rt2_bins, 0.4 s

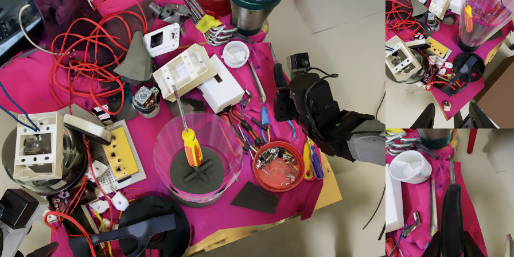R 446 -240 63, 73 1 -68, -3 -100 -5, 28. L 200 255 335, 39 -40 -83, -71 -71 1, 44. Camera 142 48 863, 31 -7 -95, -21 -98 0

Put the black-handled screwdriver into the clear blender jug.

0 105 147 177 158 152 119 255 128 128 128 128 128 128 130
